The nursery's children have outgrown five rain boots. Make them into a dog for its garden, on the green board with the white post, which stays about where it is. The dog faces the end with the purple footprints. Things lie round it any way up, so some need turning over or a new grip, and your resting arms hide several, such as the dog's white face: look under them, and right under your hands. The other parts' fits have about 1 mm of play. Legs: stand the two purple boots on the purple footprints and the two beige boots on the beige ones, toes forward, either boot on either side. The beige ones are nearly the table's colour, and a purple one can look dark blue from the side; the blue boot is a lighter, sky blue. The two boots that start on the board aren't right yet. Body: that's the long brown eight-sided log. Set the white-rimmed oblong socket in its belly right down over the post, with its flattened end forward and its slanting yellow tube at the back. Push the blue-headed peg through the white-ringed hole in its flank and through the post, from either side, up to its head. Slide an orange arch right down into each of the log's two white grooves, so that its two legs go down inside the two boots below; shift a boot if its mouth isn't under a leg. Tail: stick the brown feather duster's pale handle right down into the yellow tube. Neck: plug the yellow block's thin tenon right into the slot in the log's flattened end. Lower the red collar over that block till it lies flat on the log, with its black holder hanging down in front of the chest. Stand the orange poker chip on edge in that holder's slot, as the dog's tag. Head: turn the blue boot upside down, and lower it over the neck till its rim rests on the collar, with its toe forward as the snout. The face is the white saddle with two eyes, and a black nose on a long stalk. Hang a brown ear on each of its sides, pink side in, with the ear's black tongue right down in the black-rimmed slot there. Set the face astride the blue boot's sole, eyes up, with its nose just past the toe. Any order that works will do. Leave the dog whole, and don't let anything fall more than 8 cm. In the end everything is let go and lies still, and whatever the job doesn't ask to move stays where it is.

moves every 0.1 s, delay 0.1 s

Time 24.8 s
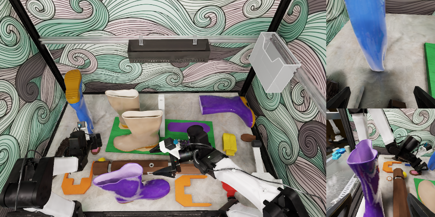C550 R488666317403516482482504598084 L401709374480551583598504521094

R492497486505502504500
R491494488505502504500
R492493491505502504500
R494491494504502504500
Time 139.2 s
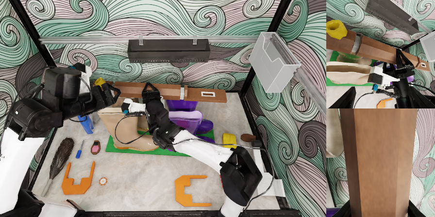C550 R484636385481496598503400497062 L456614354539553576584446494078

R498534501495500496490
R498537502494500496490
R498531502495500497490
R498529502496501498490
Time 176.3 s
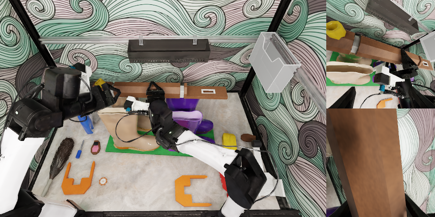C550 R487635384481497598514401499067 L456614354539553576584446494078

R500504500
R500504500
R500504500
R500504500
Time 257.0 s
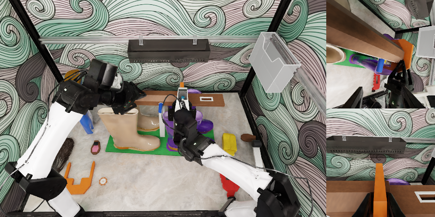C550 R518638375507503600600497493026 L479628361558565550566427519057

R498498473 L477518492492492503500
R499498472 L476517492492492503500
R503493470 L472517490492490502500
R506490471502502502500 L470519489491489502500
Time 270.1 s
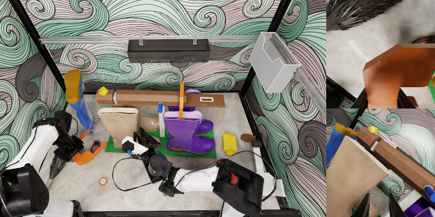C550 R472659349457487589574438527029 L401697337499600500556500583040

R467512484511487490500 L497503499498502502490
R466509484512487491500 L497503499
R469506486512488493500 L497503499
R465507485512487492500 L498503500
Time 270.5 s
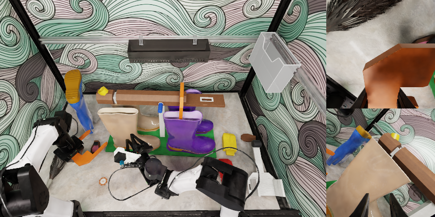C550 R463667345445488582560426529031 L401697337498600500557501582040

R464507484513487492500 L499503500
R467504485512488494500
R466508484513487493500
R465511483513487492500
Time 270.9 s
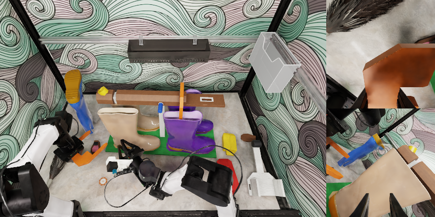C550 R453674342434488575548417528031 L401698337497600498557503582040

R468508485512488493500
R466511483512487492500
R464513483513486491500
R467512484512488493500
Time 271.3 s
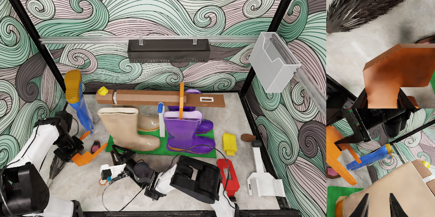C550 R444680339425489565536410525031 L401698337497600498557503582040

R466516483512487491500
R465517481513486490500
R468515483512488492500
R469519483511488490500
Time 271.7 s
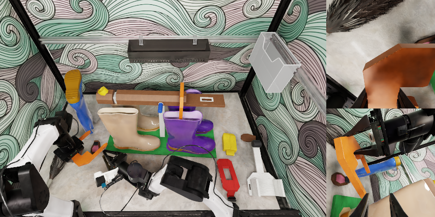C550 R434685336417489555525405519031 L401698337497600498557503582040

R472521484510489490500
R473521485509489490500
R477519487508490491500
R480517488507492492505
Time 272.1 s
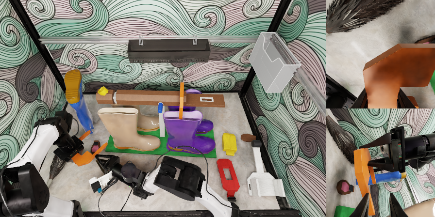C550 R426690333412492546515402512031 L401698337497600498557503582040

R483515489506493494500
R486513490505494495500
R488512490504494495500
R489511491504495496500
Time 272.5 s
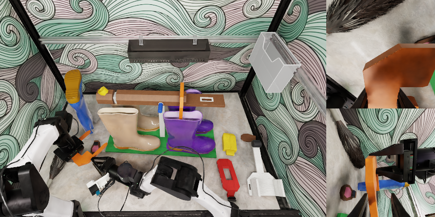C550 R421694332409495541509401507035 L401698337497600499557503582040

R489510491504495496500
R489511492504495496500
R490510492503496496500
R492508493502497497500
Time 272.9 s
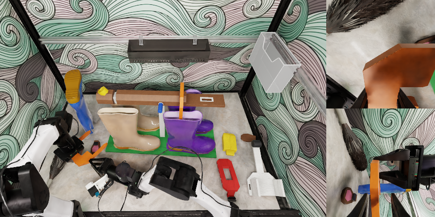C550 R419695331407497538505400504035 L401698337497600498557503582040

R495507494501497498500
R496506494
R497506495
R497505495
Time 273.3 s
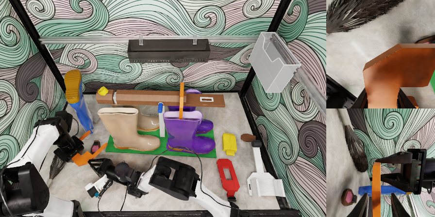C550 R418696330407498536504400503035 L401698337497600498557503582040

R497504496
R498502497
R499500498
hold
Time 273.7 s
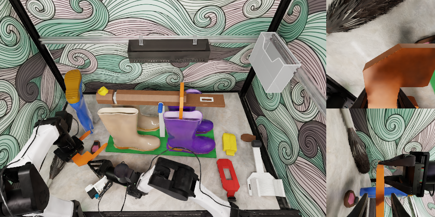C550 R418697329406499535503400503035 L401698337497600498557503582040

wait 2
R489499504
R480498508500500502500
R477499509
R480502508
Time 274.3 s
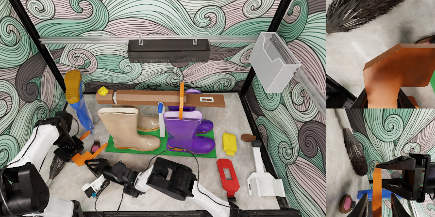C550 R413696330406496535505400502035 L401698337497600498557503582040

R485505507
R487505506
R492505504
R493506504
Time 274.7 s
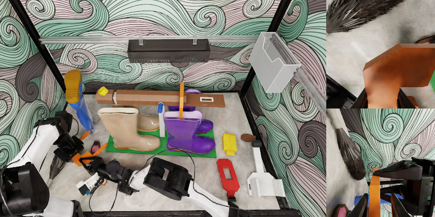C550 R408695332406495534506400502035 L401698337497600498557503582040

R493505504
R492504505
R492504505
R494504504
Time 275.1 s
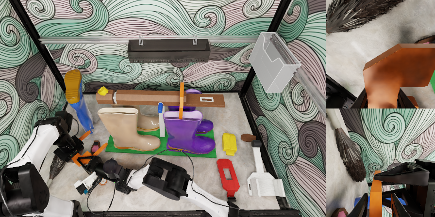C550 R405696333406496534506400502035 L401698337497600498557503582040

R496504503
R497505503500500499493
R497504503500500499493
R498503503500501499490
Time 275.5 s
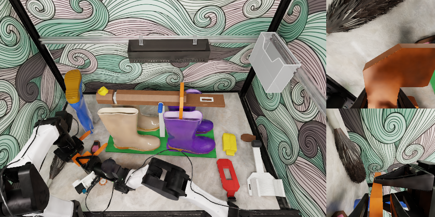C550 R404696333406496534505400502031 L401698337497600498557503582040

R500502503499501499494
R500501503
R500501503
R500500503
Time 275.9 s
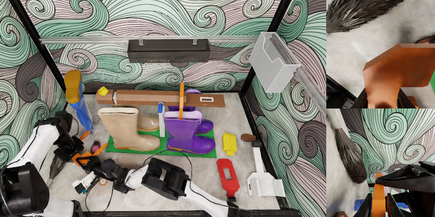C550 R403697333406496534505400502024 L401698337497600498557503582040

R501500502
R501501502500501500488
R501501502500500500488
R501500501500500500494
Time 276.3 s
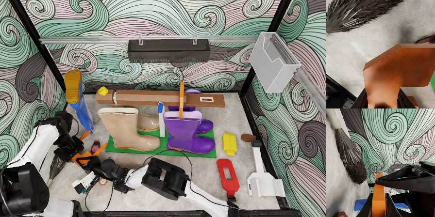C550 R403697334406497534504400502016 L401698337497600498557503582040

hold
hold
hold
R500499501500500500486
R500500500500500500486
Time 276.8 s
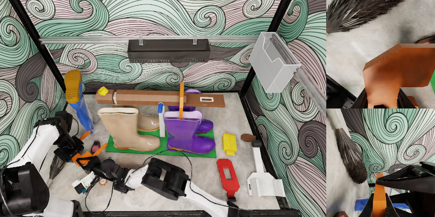C550 R403697334406497534504400502014 L401698337497600498557503582040

R500500500500500500487
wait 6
L500499500500500500519
L500499500500500500519
L500500500500500500517
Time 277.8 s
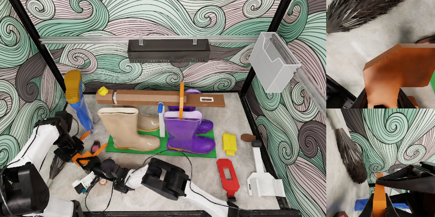C550 R403697334406497534504400502014 L401698337497600498557503582048

hold
R500498500
R500498500
R500498500
R500498500
R500498500
R500498500
R500498500
R500498500
R500498500
R500498500
hold
R500498500
R500498500
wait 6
L500484500
L501470500
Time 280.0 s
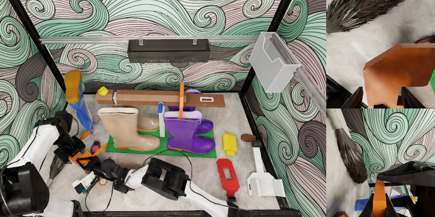C550 R403697334406497534504400502014 L401698337497600498557503582057

L501471501
L501466499
L502464494
L501459498502498496500
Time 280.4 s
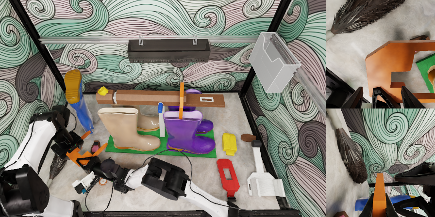C550 R403697334406497534504400502014 L401689338497600501558501582057

L501461500506496492500
L501463501509494488500
L500458503513493485500
L501452506517494484500
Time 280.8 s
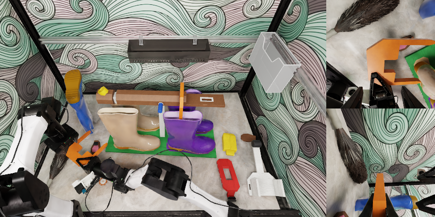C550 R403697334406497534504400502014 L400677340503600507554492584057

L503448506520495484500
L505448506520495484500
L506448506521495483500
R498484500497503505490 L506448507521495483500
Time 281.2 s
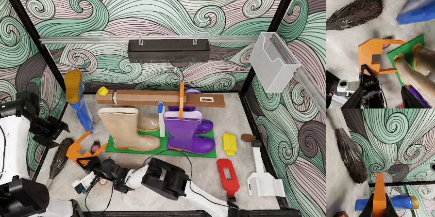C550 R403697334406497534504400502014 L399663343516595526543469585057

R496468500493505509490 L506448508521496483500
R497447505490509515490 L506446508522496483500
R497429506487511519490 L506446508523496483500
R500416509486512522490 L505446508522496483500
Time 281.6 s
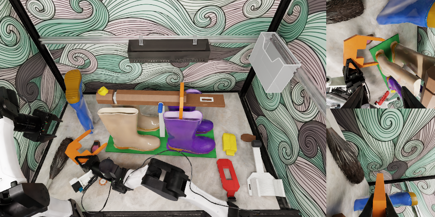C550 R402693335408493539510401508014 L398649346527585546531447579057

R502427508489509517490 L506460506517498487500
R505421511489509519490 L505458507517497487500
R508421514488510519490 L503456507517497485500
R509417516486511520490 L499447508521495484500
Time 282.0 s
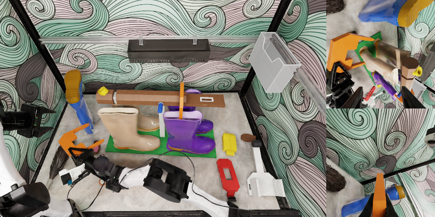C550 R401675337414482548529405516014 L398637347535572560519432571057

R512410517485510522490 L498442508522495483500
R511428511488507517490 L501458507516497486500
R514427511488507518490 L500456508517498486500
R516429514488507518490 L498456507517498486500
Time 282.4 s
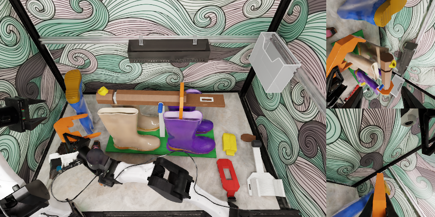C550 R402655343423473558548415523014 L397624349539556573504420559057

R519422518486508521490 L493449506519497487500
R522423518488507521490 L496460505516499491500
R524431517489506519490 L499473504512501495500
R523442517490505516490 L501484503508502497500
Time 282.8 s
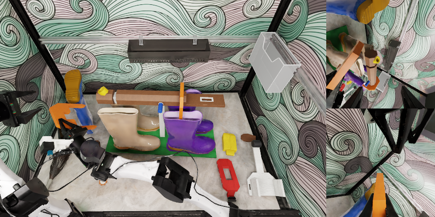C550 R404636346434464566565429527014 L396614350541542581492413549057

R519459515492504510490 L499488502506501499500
R522458519493504511490 L498489502506501500500
R524460522493504511490 L498490502505500501500
R526456525493504513490 L498491502505500502500
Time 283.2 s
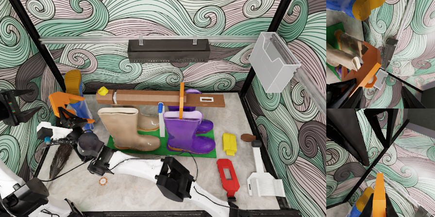C550 R408624350441460570575440529014 L396613350543539581490412547057

R522464520494503510490 L499493502504500502500
R523472523494504509490 L500496501
R522482527493505507490 L500498499
R525481531492506509490 L501499499
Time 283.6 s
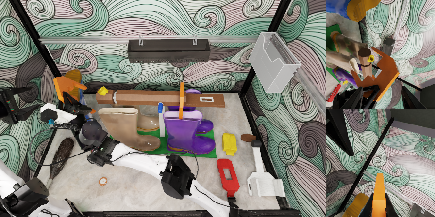C550 R416612356450455574584453528014 L395611351543537583491411544057

R520486525493505507490 L501500498
R522494527492507506490 L502500498
R521504529489509505490 L502500498
R522505529488510504490 L502500498
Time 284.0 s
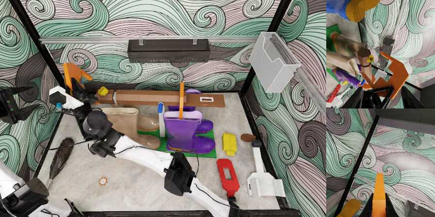C550 R424603363460453579590465525014 L395611351543536583492410544057

R530505531487513507490
R535508532485515509490
R536519530483516510490 L500502500
R535526527482517511490 L499502500
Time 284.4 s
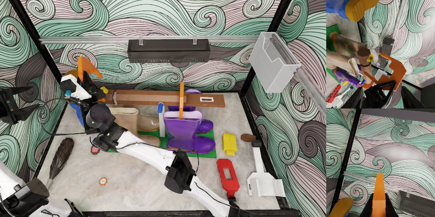C550 R433602371475458587596478516014 L396610350542536583492410543057

R532535523482517510490 L499502500
R530534519484516509490 L499502500
R525527514487513507490 L500502500
R523518509492510506490 L500502500
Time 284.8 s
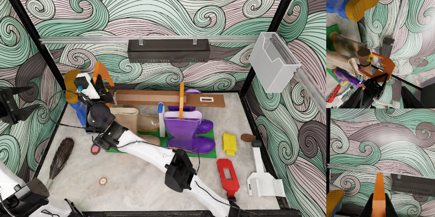C550 R440613377493471595599489503014 L396610350542536583492410543057

R520513505495507505490 L499502501
R516512503496505503490 L499502501
R516501501498503504490 L499502501
R517490499500502505490 L499502501
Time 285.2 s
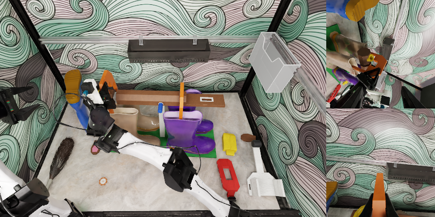C550 R442623380500477597599490497014 L396610350543536583492410543057

R517487498501502505490 L499502501
R515488497500501503490
R513491497
R512493498
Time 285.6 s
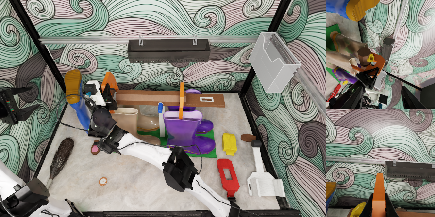C550 R444625380502477597600493496014 L396611350543536583492410544057

R511494498
R510492498
R510489498
R509488498
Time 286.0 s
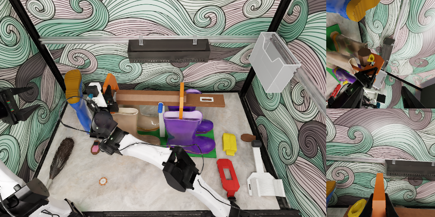C550 R445627380502477597600494496014 L396611350543537583492411544057

R508488498
R508488498
R508488498
R508489499
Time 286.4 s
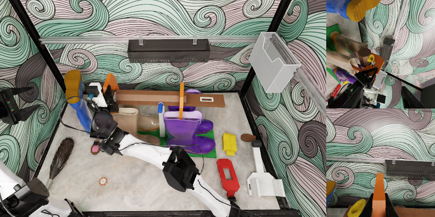C550 R445627380503477597600495496014 L396611350542537583492411544057

R506490499
R504494500
hold
R498504501
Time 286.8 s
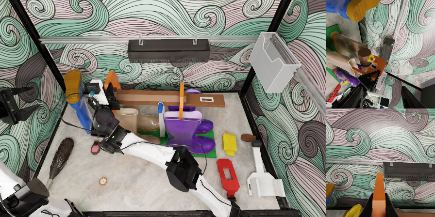C550 R447623379503477597600495496014 L396611350542537583492411544057

R497505501
R497505501
R498505501
R497505501
R498504501
R498503501
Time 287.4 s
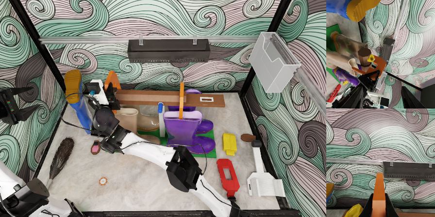C550 R447623379503477597600495496014 L396611350542537583492411544057

R498503501
R498503501
R499504501500501500490
R499505502
R500506503
R500508504501502500490
R500509504
R500510503
R498513503
R497515502
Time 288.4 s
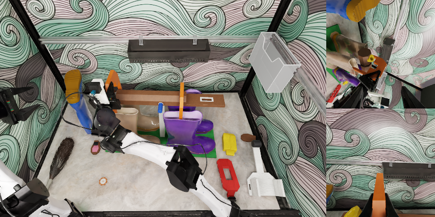C550 R448623380504477597600496495014 L396611350542537583492410544057

R497515502
R497517503
R497519502
R497520502
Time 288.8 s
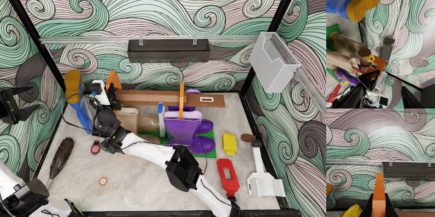C550 R448624380504476597600496495014 L395611351542537583492410544057

R497520502
R498517501
R498516501
R498518501
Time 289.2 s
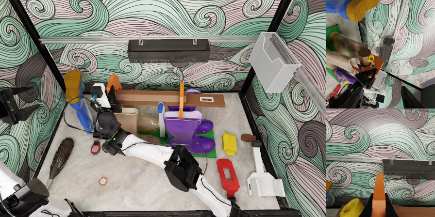C550 R448628380504476597600496495014 L395611351542537583492410544057

R498521501
R498523502
R499523502
R499523502
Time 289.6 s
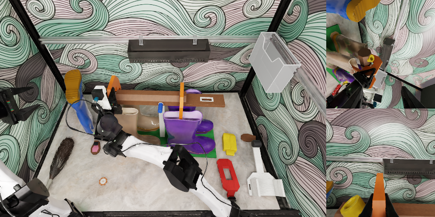C550 R448629379504475597600497496014 L395611351542537583492410544057

R498526502498502497490
R497529503497502496490
R497529504496502495490
R497532505496503494490
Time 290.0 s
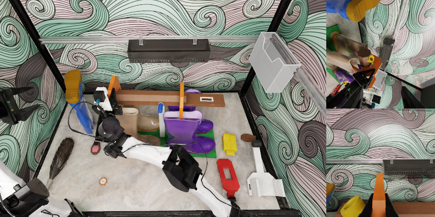C550 R448630379504473596600501496014 L395611351542537583492410544057

R496535505495503493490
R496535506495503493490
R496535506494503493490
R496534507494503493490
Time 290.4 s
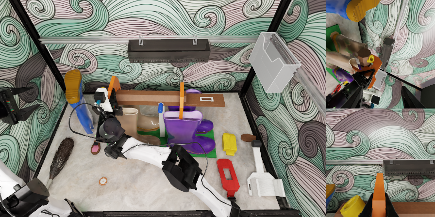C550 R449630378503471596600501497014 L395611351542537583492410544057

R496534507494503493490
R496534507494503493490
R496534507493503493490
R496534507493503493490
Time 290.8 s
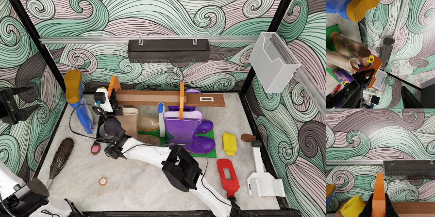C550 R449630378503471596600501497014 L395611351542537583492410544057

R496534507493503493490
R496534507493503493490
R496534507493504494490
R496534507493504494490
R496534507493504494490
R496534507493504493490
R496534507493504493490
R500500500500500500490
R500500500
hold
R500502501
R499502502498501498490
R499502503496502496490
R498501504495502495490
R498500505494503494490
R498500504495502495490
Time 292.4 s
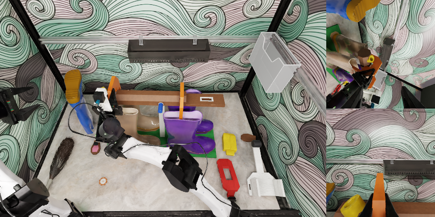C550 R448630379503473596600498496014 L395611351542537583492410544057

R500497502497502498490
R500496501
R501496501
R501496500
